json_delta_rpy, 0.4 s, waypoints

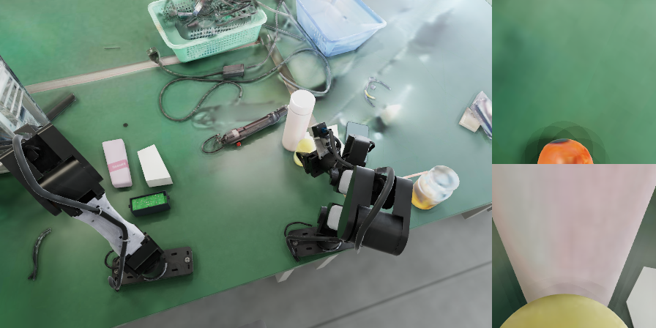R 260 -239 54, 79 32 -52, 37 -93 -1, 56. L 297 455 17, 29 16 -94, 50 -87 1, 22. Camera -197 41 865, 47 -10 -88, -16 -99 2

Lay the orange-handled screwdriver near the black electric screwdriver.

{"right": {"position": {"x": 3.5, "y": -2.0, "z": 7.9}, "rotation": {"roll": -0.5, "pitch": -0.9, "yaw": 0.0}, "grip": 0.50}, "left": {"position": {"x": -1.5, "y": -1.7, "z": 9.2}, "rotation": {"roll": 0.2, "pitch": -0.2, "yaw": 0.0}, "grip": 0.10}}
